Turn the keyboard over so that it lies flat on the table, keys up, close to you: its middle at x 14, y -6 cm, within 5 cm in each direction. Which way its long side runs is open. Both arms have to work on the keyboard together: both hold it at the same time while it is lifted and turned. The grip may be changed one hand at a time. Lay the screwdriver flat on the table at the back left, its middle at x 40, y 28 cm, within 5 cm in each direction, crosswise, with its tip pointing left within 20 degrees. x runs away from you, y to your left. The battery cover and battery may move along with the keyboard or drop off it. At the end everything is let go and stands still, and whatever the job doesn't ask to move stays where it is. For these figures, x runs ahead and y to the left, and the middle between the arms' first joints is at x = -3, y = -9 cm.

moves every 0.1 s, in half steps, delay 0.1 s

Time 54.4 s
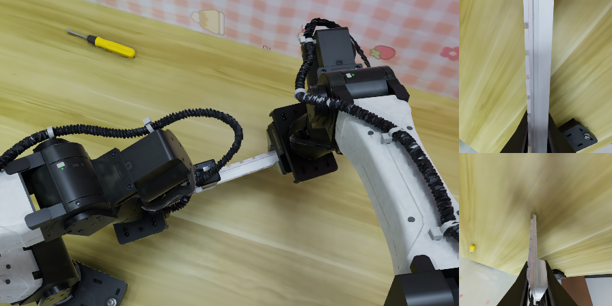C570 R520670307467594510533521408020 L473670290513594530533525409020

R521500493549502507490 L516502486548502511490
R521502493549502507490 L517504488548500511490
R521504495549502507490 L518506490550500511490
R519506494549502507490 L519508487550500511490
R518510492549502507490 L518512485547500509490
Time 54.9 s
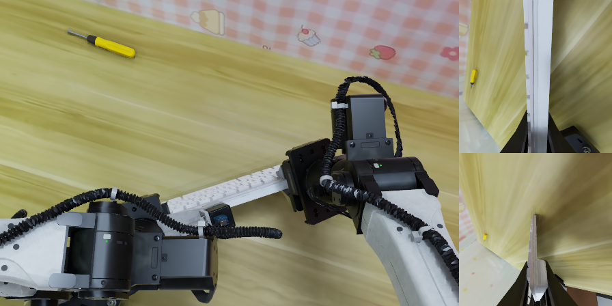C570 R522673300459585533528546416020 L476672283506585552528549417020

R518512492549502507490 L516514486547500509490
R518514490546504506490 L516516486546500510490
R518516490544504506490 L518516484546500510490
R518518490542504507490 L517518482544500511490
R515520487540504508490 L515516480540500512490
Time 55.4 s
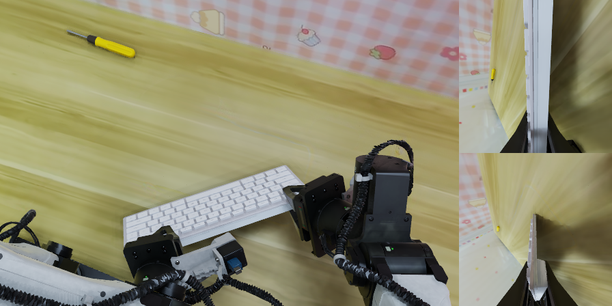C570 R525677295454570554524569431020 L478678279501568573524571434020

R513522483529504505514 L513518477528500508514
R513524481518504503509 L513518475516500505508
R512528479508504499510 L512522473507500502509
R511518488512502498500 L513524475
R508516491514500497500 L511530477
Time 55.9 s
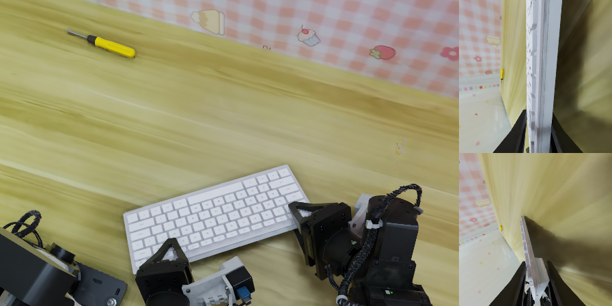C570 R527683290453565560520574435030 L480682275499558581519580443029

R508520491514498497500 L513536475
R504522492511498496500 L511536477
R504524492511496494500 L511536477
R507520483508498493506 L512526473499498496506
R510514473506498494506 L515518468499498496506
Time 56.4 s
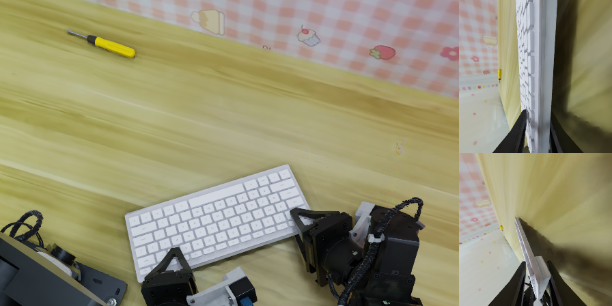C570 R528687288453563562518576437032 L481687272499558582519580443032

R511506469506498494507 L513510464499498498507
R507496470509496495500 L511506465
R504490467507494496500 L506496466
R502486461505492496500 L499488471504494505500
R498458469503492497500 L492456482505494509500
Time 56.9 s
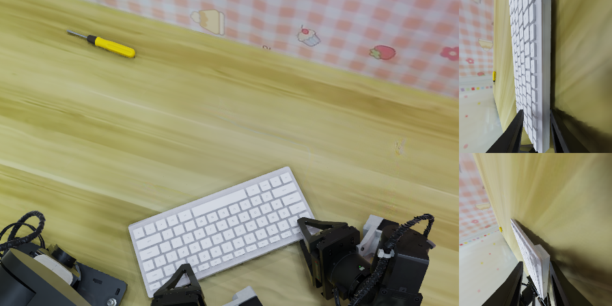C570 R531687284455562564517576438039 L486687265504560580523577441038

R492434477503492497500 L485430492506494511500
R484414508501492497500 L474410523506494511500
R479406537501492497500 L467396547503496509500
R477424546497494499500 L465406558503496509500
R481444544 L464424563507498515500
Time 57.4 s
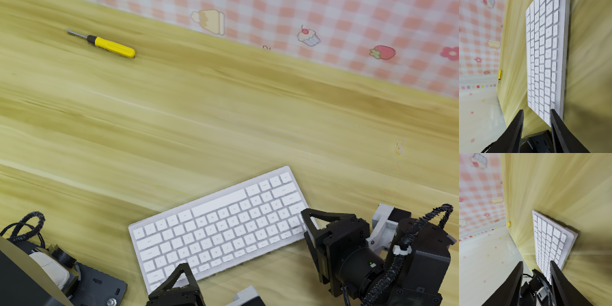C570 R529670287452560564521579442039 L485673267503562578527575439038

R492470528497504497500 L469456546512502517500
R499484515499504496500 L476478529513506519500
R505486509504504494500 L482492516510506516500
R503488508505504496500 L485494513508504512500
R503486509507504496500 L487494513508502510500
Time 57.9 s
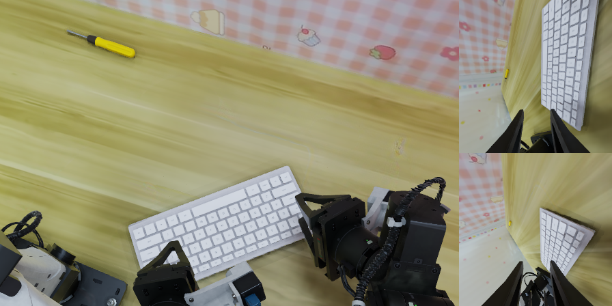C570 R528669289452563561520575437039 L483668272501561579524577441038

R501486510507502496500 L487494513508502510500
R501484510507502496500 L489496510507500508500
R501484510508500497500 L492498507504500505500
R503486508508500497500 L495500504
R501490504
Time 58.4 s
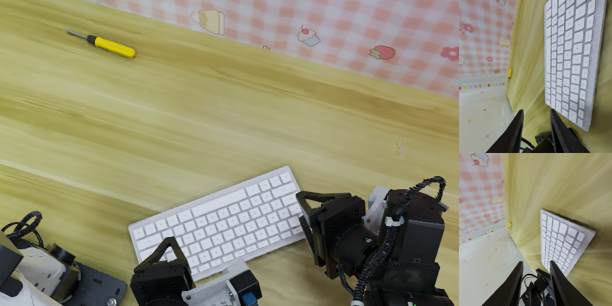C570 R528668290454563562520576438039 L481667273499559581520579443038

R501494504
R501496502
hold
hold
hold
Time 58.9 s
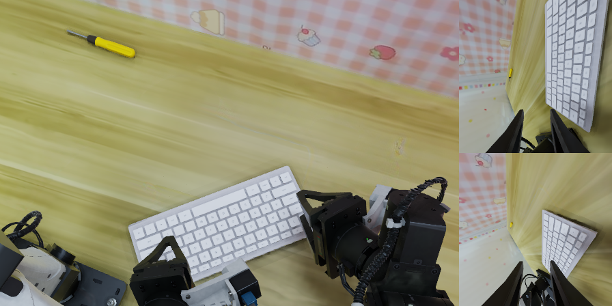C570 R528667290454563563520576439039 L481667273499559581520579443038

hold
hold
hold
hold
hold
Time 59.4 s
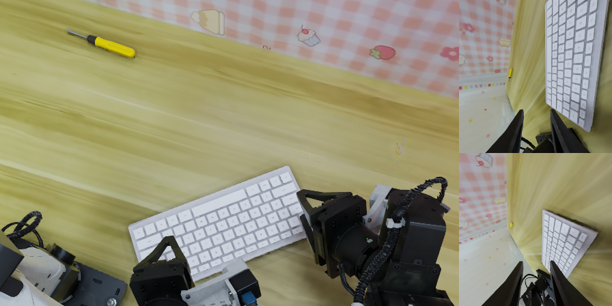C570 R528667290454563563520577439039 L481667273499558581520580443038

hold
hold
hold
hold
hold
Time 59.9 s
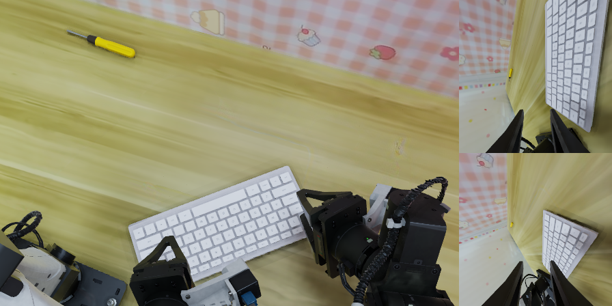C570 R528667290454562563520577439039 L481667273499558581520580443038

done
